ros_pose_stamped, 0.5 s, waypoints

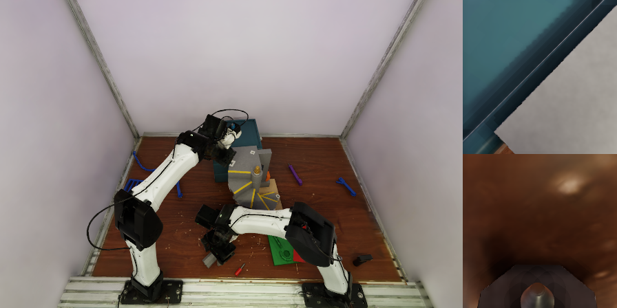R 115 101 22, -26 25 -93, -70 -71 0, 60. L 419 56 234, 47 -38 -79, -63 -77 0, 0. Camera -110 35 874, 64 1 -77, 2 -100 0
right_pose: {position: {x: 0.1149, y: 0.1015, z: 0.0216}, orientation: {x: -0.910, y: 0.373, z: 0.169, w: 0.068}}
right_gripper: {position: 0.0601}
left_pose: {position: {x: 0.4186, y: 0.0561, z: 0.2339}, orientation: {x: 0.892, y: -0.319, z: 0.303, w: 0.106}}
left_gripper: {position: 0.0000}

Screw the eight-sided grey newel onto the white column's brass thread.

right_pose: {position: {x: 0.1152, y: 0.1024, z: 0.0215}, orientation: {x: -0.910, y: 0.373, z: 0.169, w: 0.070}}
right_gripper: {position: 0.0196}
left_pose: {position: {x: 0.4185, y: 0.0560, z: 0.2340}, orientation: {x: 0.892, y: -0.319, z: 0.303, w: 0.106}}
